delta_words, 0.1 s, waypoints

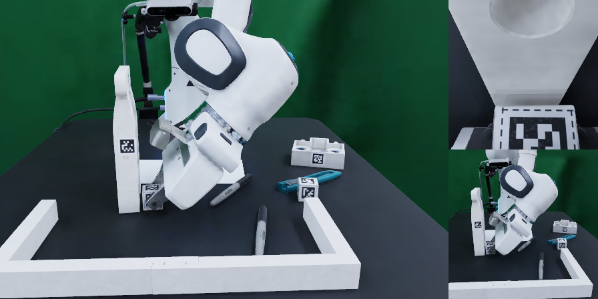R -103 259 594, -70 71 -12, -16 1 99, 29. Camera 279, 0 30 95, 100 -1 0

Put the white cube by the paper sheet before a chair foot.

R right 1 up 1 near 2 tipnear 1 close 6
